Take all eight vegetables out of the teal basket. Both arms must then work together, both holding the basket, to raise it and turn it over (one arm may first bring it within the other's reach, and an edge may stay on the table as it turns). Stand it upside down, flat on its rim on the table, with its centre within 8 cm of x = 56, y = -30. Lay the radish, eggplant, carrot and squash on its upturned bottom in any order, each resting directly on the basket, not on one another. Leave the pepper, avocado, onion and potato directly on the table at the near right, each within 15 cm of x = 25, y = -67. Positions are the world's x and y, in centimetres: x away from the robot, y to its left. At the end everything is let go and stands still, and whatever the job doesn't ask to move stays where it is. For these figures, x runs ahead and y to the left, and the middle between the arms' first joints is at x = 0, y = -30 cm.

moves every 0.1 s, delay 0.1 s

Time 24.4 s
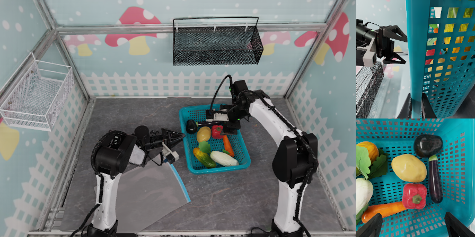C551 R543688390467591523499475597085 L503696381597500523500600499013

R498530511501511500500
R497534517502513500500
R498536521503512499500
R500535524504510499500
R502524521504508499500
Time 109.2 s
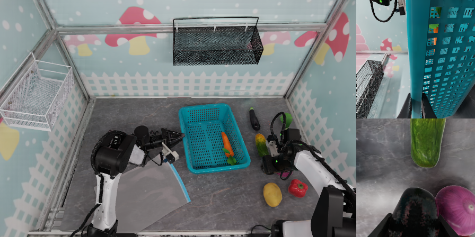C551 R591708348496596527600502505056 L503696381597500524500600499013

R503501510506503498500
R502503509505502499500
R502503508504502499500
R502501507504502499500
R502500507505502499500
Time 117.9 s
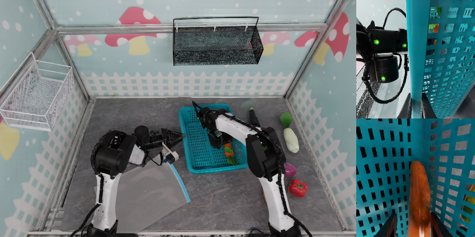C551 R552716384541589519590457509044 L503696381597500523500600499013

R500502500500498502490
R499502500500498502490
R499502500500498503490
R497502500500499504490
R496502500500499504490
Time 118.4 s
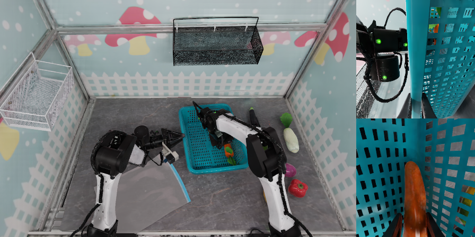C551 R553716385542589520589455510030 L503696381597500523500600499013

R495502500500500504490
R495502500500500503490
R496502500499500503490
R496502500500500502495
R497502500500500502495
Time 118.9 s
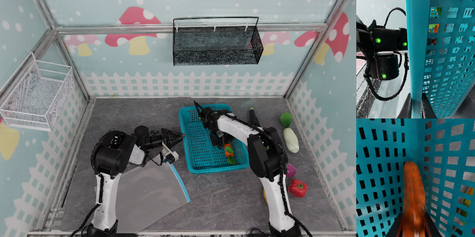C551 R553716385541589519590457510027 L503696381597500523500600499013

R497502500500500502495
R498502500500500501505
R498502500
R498502500
R498502500
R498502500
R498502500
R498502500
R498502500
R498502500
R498502500
R498482500
R498462500500500502500
R498440501502500506500
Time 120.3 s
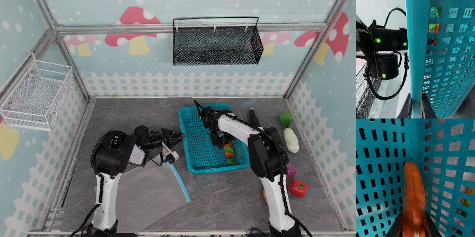C551 R552715385536591519592461510027 L503696381597500523500600498013

R503421499505500507500
R512409496507501506500
R516426494506501501500
R520427494506502501500
R530440495504502502500
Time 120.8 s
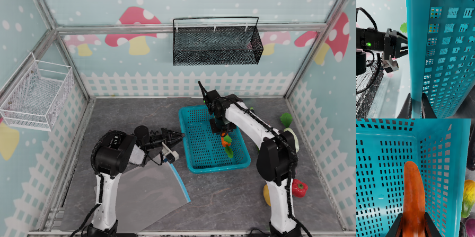C551 R547692387520594527597477508027 L503696381597500524500600498013

R538441499505502505500
R549450504507502506500
R554461508509502506500
R552478510509500505500
R549493512507500503500
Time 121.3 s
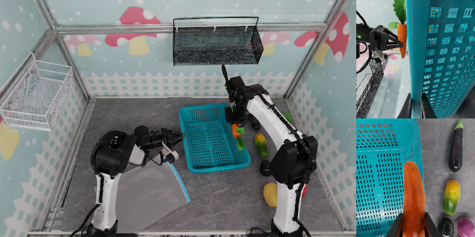C551 R561681390507595531600492503027 L503696381597500524500600498013

R546499515508499503500
R545498518509499503500
R546495517509499501500
R546492519509499499500
R546492518505500493500
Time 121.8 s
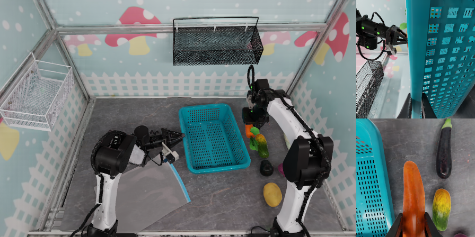C551 R578687396497594535600502502027 L503696381597500523500600499013

R546497516501500488500
R548503516497501484500
R551508515494502482500
R556510511492503480500
R558509508491504479500
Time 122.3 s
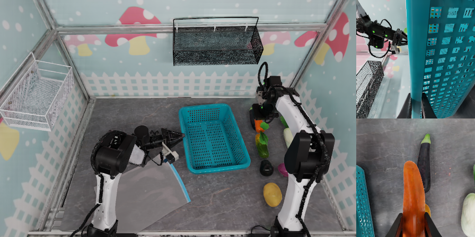C551 R591691405504593535600495503027 L503696381597500523500600499013

R557512504490504478500
R555515502490504478500
R549523498489504478500
R543527495489504478500
R534517494491504481500
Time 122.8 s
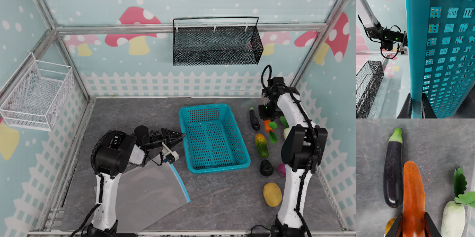C551 R604702409518595526598481503027 L503696381597500523500600499013

R528514495493504482500
R525513495495504482500
R524514495495504483500
R522512494495504485500
R520511494495503486500
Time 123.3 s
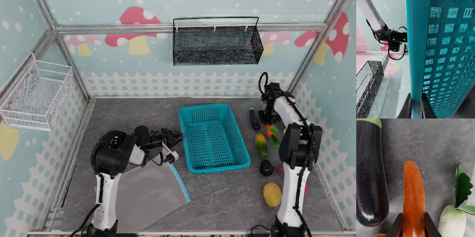C551 R608710409527594522596472502027 L503696381597500523500600499013

R518508494495503486500
R517507493495503487500
R517507493495503487500
R516506492495503488500
R517506492495503489500
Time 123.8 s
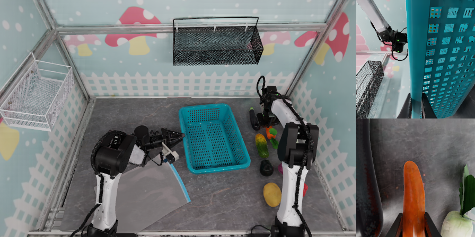C551 R609714409530593521595469502027 L503696381597500523500600499013

R517505492496503489500
R516505492496503490500
R516503492496503490526
R516500492496503490526
R516499492496503490517
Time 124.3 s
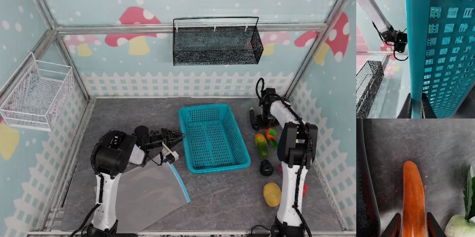C551 R610716409531593521595468501050 L503696381597500523500600499013

R515499491495503490500
R515499491495503491500
R515499491495503491500
R514498491495502491500
R512496493496502492500
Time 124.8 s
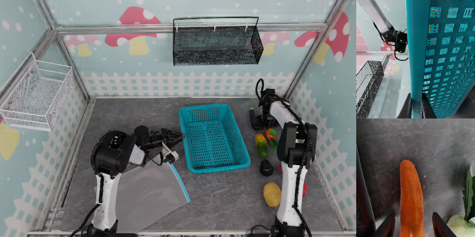C551 R611717408534592519594465501051 L503696381597500523500600499013

R509494495498501494500
R507495498499501496500
R504496500
R502496501
R500498502
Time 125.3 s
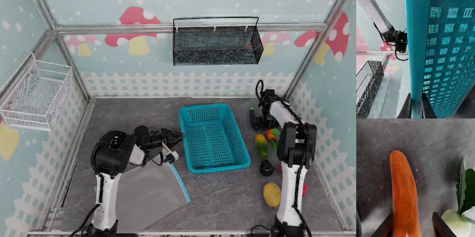C551 R613716407540590516592460501051 L503696381597500523500600499013

R499499501
R499499502
hold
hold
hold
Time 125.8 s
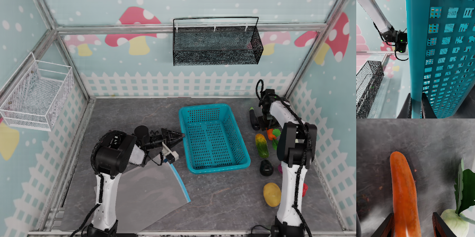C551 R613716407540590516591460501051 L503696381597500523500600499013

R493487501502498500500 L500499501
R487474501503496500500 L499497501500501500490
R485467501507490499500 L498495502
R484460502511484498500 L498494503
R486456503516479497500 L497493504500502500490
R488456509519477497500 L497492505
R487460514521476497500 L496491505
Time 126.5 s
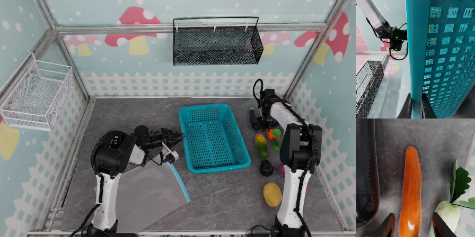C551 R609708404538588528589457514051 L503696382597500523500600499013

R486462516521475498500 L496491504501503500490
R484463516522474498500 L495490505501503500490
R484461516522474498500 L495490505501503500490
R483460516523473497500 L494490505501503500490
R482459515523473497500 L494490505502503500490
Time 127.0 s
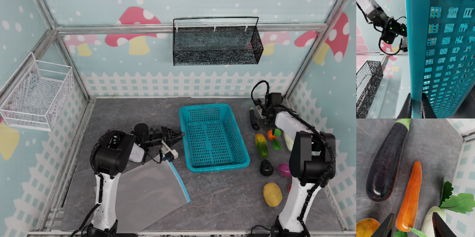C551 R604701404529581552581451532051 L502695383598501521499600498013

R482461513524473498500 L493490505502503500490
R482462511524474498500 L493490506502503500490
R480463509524474498500 L492490506502502500490
R478463508524473498500 L492491506503502500490
R475463507525473498500 L492491507503502499490
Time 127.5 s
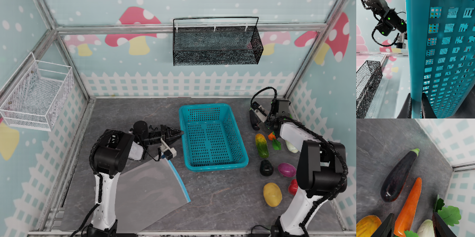C551 R599697404512570571568443545051 L501694384598502519499600496013

R475464505525472498500 L492491507503502499490
R473466503525472497500 L492492508503502499490
R472466501526472497500 L492493508504502499490
R470467499526472497500 L492493509504502500490
R469467497526472498500 L491494509505501500490
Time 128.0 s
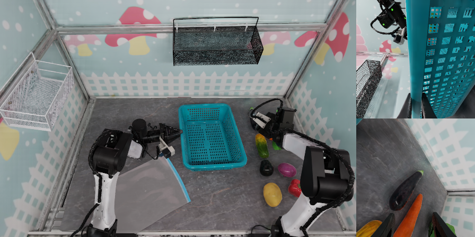C551 R592695402491556582552433552051 L500694385599502517499600495013

R469467495526472498500 L491494509505501499490
R468467494526471498500 L491495509505501499490
R468467492526471497500 L491495510505501499490
R468468491526471497500 L491495511505501499490
R468473488525471497500 L491495511505500499490
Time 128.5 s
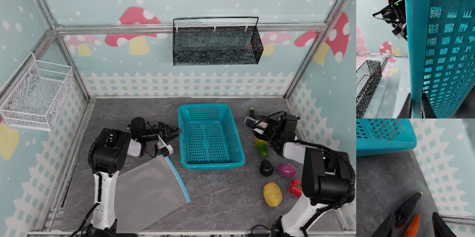C551 R583692400467539586536421550051 L499694386599502515499600494013

R468478486524471497500 L491495511505500500490
R468484485522471497500 L491495511505500500490
R468488483521471497500 L490496512505500500490
R468488482521471497500 L490497512505500500490
R469488480521471497500 L490499512506500499490
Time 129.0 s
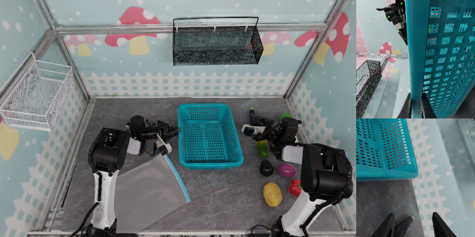C551 R573688398442523578519411540051 L498694388599502512499600494013

R470490479521471497500 L490500512506499499490
R471491479520472497500 L490500511505499499490
R474494480520472497500 L490500511505499500490
R476495481520472497500 L490500512504499500490
R480496484521472496500 L490501512504499500490
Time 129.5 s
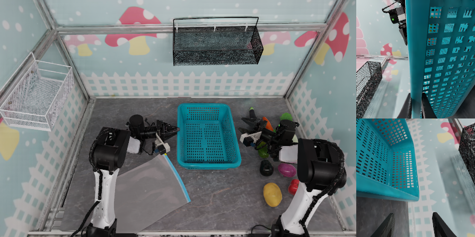C551 R565690393422512562506404527051 L497694388600501510499600495013

R483498484519474497500 L490502512504498500490
R487498485516477497500 L491502511504498500490
R491500486513481498500 L491503511504498500490
R493502487512483498500 L491503511504498500490
R495505488510484498500 L491503511503497500490
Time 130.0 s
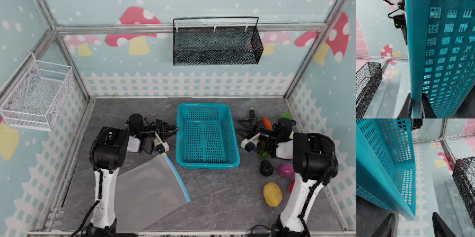C551 R561691392410506544499401511051 L496695389600501508500600496013

R497507489509485498500 L491504510503497500490
R498506489507487499500 L492503510503497500490
R499505489504490500500 L492503510503497500490
R499505489501493501500 L492503510503497500490
R499502491500495501500 L492503510503497500490
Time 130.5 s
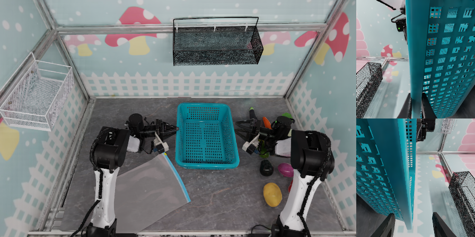C551 R560692391406505534496400502051 L496695389600501507500600497013

R499501492500496501500 L493502509503497500490
R500501493500496501500 L494501508502497500490
R500501493500496501500 L497500506501497500490
R500501494499497501500 L499500504
R500501496 L500500502
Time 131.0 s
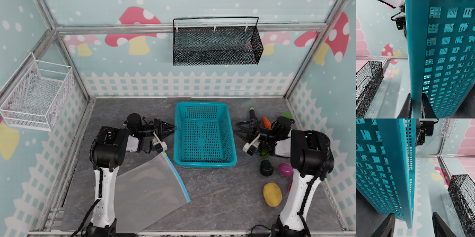C551 R560693390405504532496400500051 L494696391600500509500600499013

R500501497 L500499502
R500501498 L500500502
hold
hold
hold
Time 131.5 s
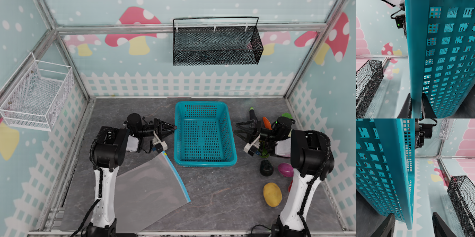C551 R560692389405504530497400501051 L494696392599500510500600499013

hold
hold
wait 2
R496504505500498500492
R492507509500496500492
R491508511500495500493
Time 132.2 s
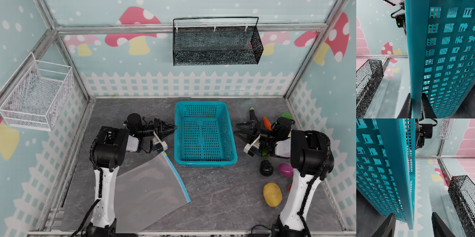C551 R560694390405504530497400502045 L494696392599500511500600499013

R489504510500496499489
R486501506501497499492
R486500504502498499495
R487499505
R492499506
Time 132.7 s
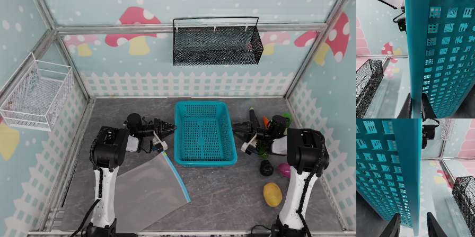C551 R556696391404504526497400504036 L494696392599500511500600499013

R492499508502500500494
R491497508502501500494
R491497508
R492495507503501499495
R495496507503501499495
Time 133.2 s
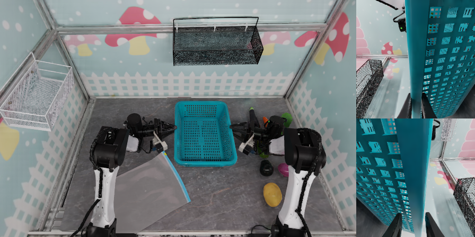C551 R554697392403504526497400504030 L494696392599500511500600499013

R497496507
R497496506
R497496506
R497496506
R497497505502501499492
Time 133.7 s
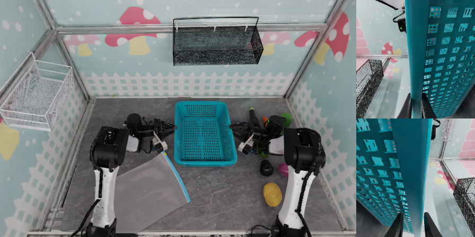C551 R554696393404504526497400503028 L494696392599500511500600499013

R498498503502500500492
R499499501501500500485
R498498501501500500486
R498498500500500500489
R498501499499500500491 L502499499
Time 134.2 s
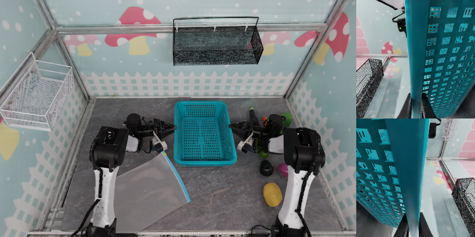C551 R554696394404504527496400501013 L494696392599500511500600499013

R499501499499500500495 L502499499
R499501499499500500495 L502499499
R499501499499500500495
hold
hold
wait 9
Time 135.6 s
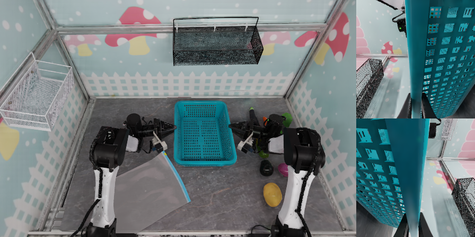C551 R554696394404504527496400501013 L494696392599500511500600499013

hold
R499486499497500501490 L500485500498501500490
R499472499495499501490 L500470500496501500490
R498460499488499504490 L499459500489503499490
R497452499483498505490 L499452500484505499490
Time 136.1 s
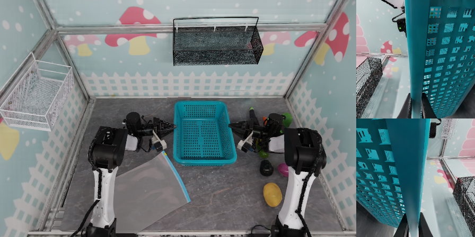C551 R553693393404505528497400509013 L493693392599502511499599490013

R494449500482496506490 L496451501482507499490
R491448500482494507490 L493449501482508499490
R487451500482491507490 L490453499482507499490
R486454498482490507490 L489458496482508499490
R486457496482489506490 L489463494482507499490
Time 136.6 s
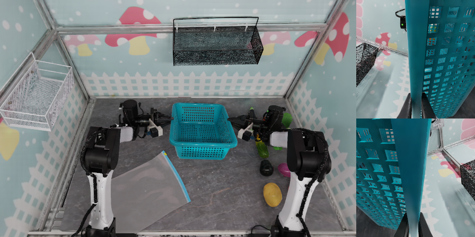C551 R550684395404507526505410542012 L489683396600505508499590457013

R487458494483490506490 L489464492483506498490
R488459493483490507490 L491466490483504497490
R489459493483491507490 L491466490483503496490
R491461494483491507490 L493467492483503496490
R492462494483492507490 L495467492483502496490
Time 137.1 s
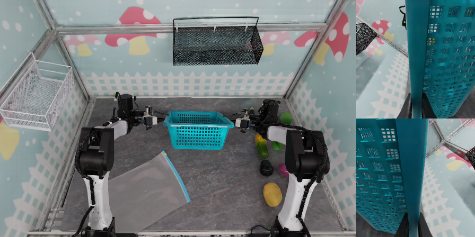C551 R545681396403509521509430571012 L484680396599507507500569428013

R494464493483492507490 L497468493484502496490
R496464493484493507490 L499468494484502496490
R498464494484494507490 L500470494484502496490
R499463495484494507490 L502470494484503496490
R500460496484495507490 L503471494484503496490
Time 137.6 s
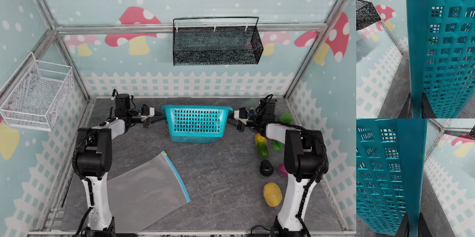C551 R543682395402511518513460591011 L482679396599508508505540408012

R501459497485495508490 L504471494484503497490
R502459498485496508490 L505471494484503497490
R502461498483496507490 L505473493483503497490
R502463498483497507490 L505475493482503496490
R502465498482497507490 L505477493481502496490
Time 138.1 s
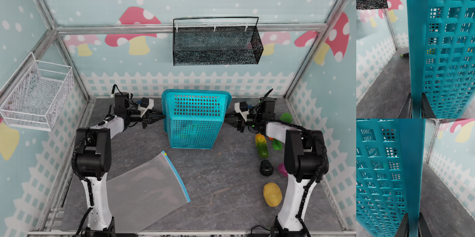C551 R542680395402510516515491598012 L482677396599508508507509401012

R503467499482498506490 L505477494481502496490
R503468499482498506490 L505478494482502497490
R503471500483498506490 L505480494482502497490
R503472501483499506490 L506481495483502497490
R503473502484499505490 L506482496484502497490
